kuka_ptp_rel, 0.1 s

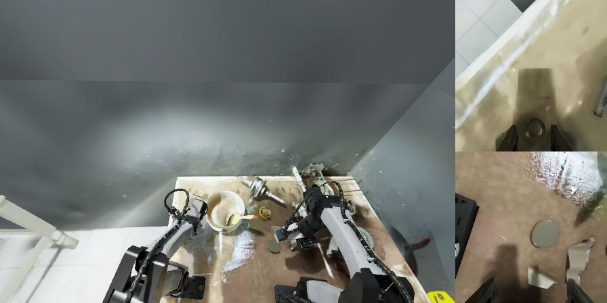R joints 0 75 56 -80 -18 -112, 164 -177 128, -16 31 -94, 93 36 -4, 64. L joints -11 70 26 -35 -21 -63, 199 251 18, 24 31 -92, 80 -60 1, 32. Camera -79 66 854, 68 4 -73, 9 -100 3

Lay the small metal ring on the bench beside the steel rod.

R: GRIP(64.3)
L: PTP_REL {A1 -0.47, A2 -1.47, A3 1.58, A4 -3.19, A5 -0.09, A6 -0.48}
L: GRIP(32.5)
